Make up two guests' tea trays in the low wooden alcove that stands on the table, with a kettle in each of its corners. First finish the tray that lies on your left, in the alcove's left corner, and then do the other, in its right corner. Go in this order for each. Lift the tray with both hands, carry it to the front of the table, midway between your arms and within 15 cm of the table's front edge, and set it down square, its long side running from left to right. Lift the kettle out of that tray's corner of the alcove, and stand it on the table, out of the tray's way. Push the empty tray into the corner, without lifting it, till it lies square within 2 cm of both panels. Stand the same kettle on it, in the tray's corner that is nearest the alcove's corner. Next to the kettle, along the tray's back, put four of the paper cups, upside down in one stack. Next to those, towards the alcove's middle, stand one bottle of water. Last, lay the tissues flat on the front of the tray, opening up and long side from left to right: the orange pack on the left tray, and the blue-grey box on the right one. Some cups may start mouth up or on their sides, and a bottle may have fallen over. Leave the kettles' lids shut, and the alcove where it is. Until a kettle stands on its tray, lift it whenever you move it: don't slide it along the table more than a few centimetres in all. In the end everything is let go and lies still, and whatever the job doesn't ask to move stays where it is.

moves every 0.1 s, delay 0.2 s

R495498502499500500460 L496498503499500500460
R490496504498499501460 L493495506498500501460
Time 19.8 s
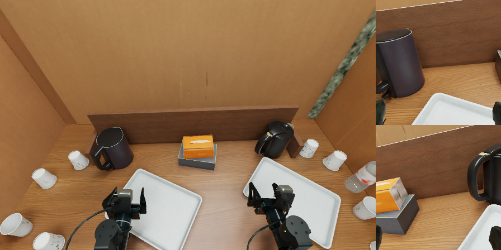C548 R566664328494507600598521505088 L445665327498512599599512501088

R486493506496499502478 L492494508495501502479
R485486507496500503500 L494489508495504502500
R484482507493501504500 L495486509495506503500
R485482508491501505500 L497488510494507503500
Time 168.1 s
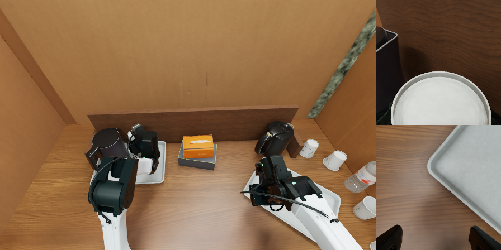C548 R564674320500595532600500502055 L431674397435519573575504566059

L501500501499501501530
L501499501499501501530
L501499501499501501517
hold
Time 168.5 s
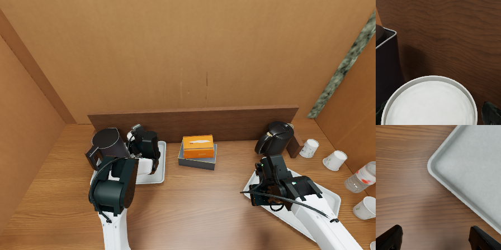C548 R564674320500595532600500502055 L431675397435519573575504566079

hold
hold
hold
hold
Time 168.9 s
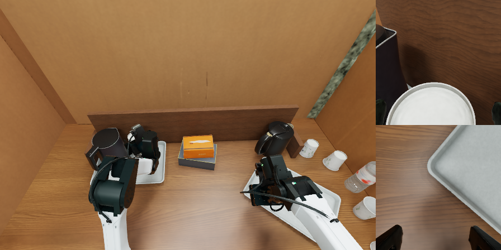C548 R564674320500595532600500502055 L431675397435519573575504566087

hold
hold
L511494490501501499500
L520489480
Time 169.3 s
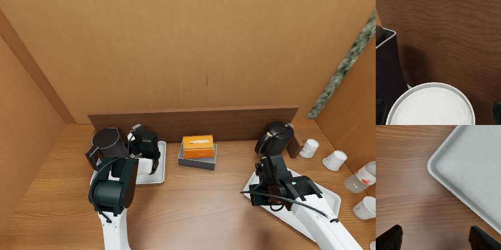C548 R564674320500595532600500502055 L431675397435519573575506565087

L520485479503501499500
L526473478507500499500
L528471474508499498500
L519474468508498498500
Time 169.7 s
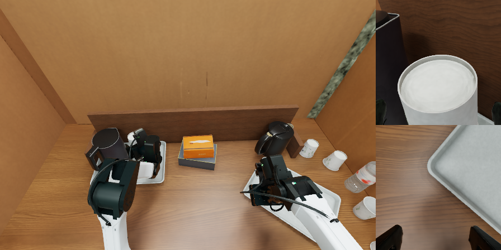C548 R564674320500595532600500502055 L435677391436522573576510564087

L509475465508498497500
L491479463507496497500
L483481464508496497500
L486483475508497497500
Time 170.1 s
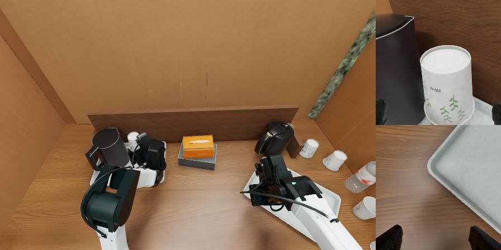C548 R564674320500595532600500502055 L438674382436522574577510564087

L484486474506498498500
L481487471505498498500
L478487466505499498500
L478486468505500498500
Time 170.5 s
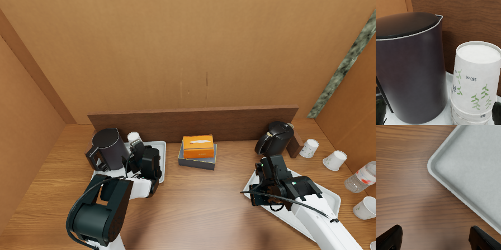C548 R564674320500595532600500502055 L432673370434521572575508566087

L479488469505501498500
L479490470504501498500
L480491470504502498500
L480491470504502499500
